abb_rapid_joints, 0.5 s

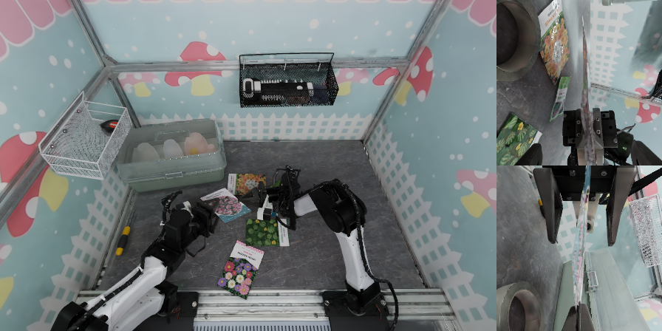R joints 31 129 61 72 -71 -67, 320 65 130, -19 98 2, 33 5 94, 0. L joints -25 50 14 17 8 -95, 274 153 148, 79 -52 -32, 35 -5 94, 66. Camera -119 43 881, 63 0 -78, 0 -100 0
T_ROB_R: MoveAbsJ [30.6,128.8,60.8,72.1,-71.1,-66.7], vmax, fine, tool0;
T_ROB_R: g_MoveTo 0.0;
T_ROB_L: MoveAbsJ [-25.0,50.0,13.9,17.4,8.4,-94.9], vmax, fine, tool0;
T_ROB_L: g_MoveTo 65.7;

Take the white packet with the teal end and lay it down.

T_ROB_R: MoveAbsJ [30.6,128.8,60.6,72.3,-71.0,-66.8], vmax, fine, tool0;
T_ROB_L: MoveAbsJ [-25.2,50.0,13.9,17.5,8.0,-95.1], vmax, fine, tool0;
T_ROB_L: g_MoveTo 23.4;
